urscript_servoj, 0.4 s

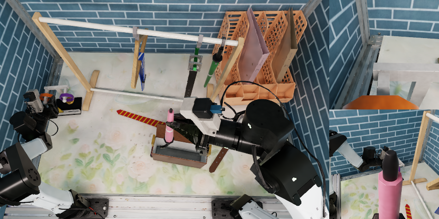R joints 36 70 96 -41 -36 -8, 205 -33 489, 30 93 -21, 95 -30 0, 14. L joints 33 105 40 48 25 6, 429 494 121, 96 11 -25, 12 -99 1, 54. Camera 53 -17 922, 38 0 -92, 1 -100 0
servoj([0.6328, 1.2304, 1.6835, -0.7163, -0.6331, -0.1481]) # right
rq_move(217) # right
servoj([0.5686, 1.8332, 0.7023, 0.8337, 0.4297, 0.1134]) # left
rq_move(105) # left

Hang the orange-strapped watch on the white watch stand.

rq_move(255) # right
servoj([0.5720, 1.8745, 0.6949, 0.8813, 0.4297, 0.1042]) # left
rq_move(56) # left
